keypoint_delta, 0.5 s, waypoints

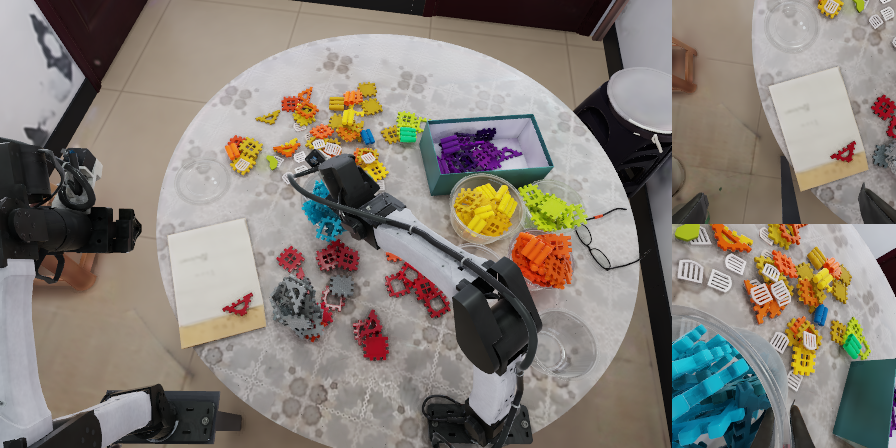R 44 771 485, -3 64 77, 69 -54 48, 8. L -354 613 292, 2 89 45, 100 -2 -2, 92. Camera 927, 2 90 44, 100 -2 0

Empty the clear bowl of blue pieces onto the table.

R490530456537431549516427533 L500500500500499500500499500
